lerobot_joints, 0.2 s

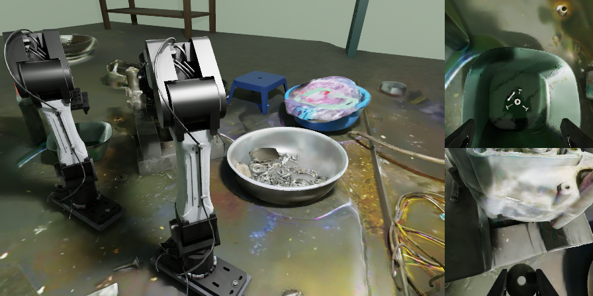R joints 54 85 64 -23 16 8, 285 117 213, 62 39 -68, 59 -80 8, 29. L joints 61 72 53 -37 5 5, 172 466 176, 34 44 -83, 80 -59 1, 87. Camera -295 -432 565, 73 45 -52, 53 -85 0
{"right_j1.pos": 53.7, "right_j2.pos": 85.2, "right_j3.pos": 63.7, "right_j4.pos": -23.3, "right_j5.pos": 16.0, "right_j6.pos": 8.3, "right_grip.pos": 31, "left_j1.pos": 60.7, "left_j2.pos": 72.1, "left_j3.pos": 52.7, "left_j4.pos": -37.0, "left_j5.pos": 4.6, "left_j6.pos": 5.1, "left_grip.pos": 92}

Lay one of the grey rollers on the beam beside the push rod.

{"right_j1.pos": 57.2, "right_j2.pos": 87.0, "right_j3.pos": 67.8, "right_j4.pos": -24.3, "right_j5.pos": 13.7, "right_j6.pos": 5.3, "right_grip.pos": 25, "left_j1.pos": 60.7, "left_j2.pos": 72.1, "left_j3.pos": 52.7, "left_j4.pos": -37.0, "left_j5.pos": 4.6, "left_j6.pos": 5.1, "left_grip.pos": 92}
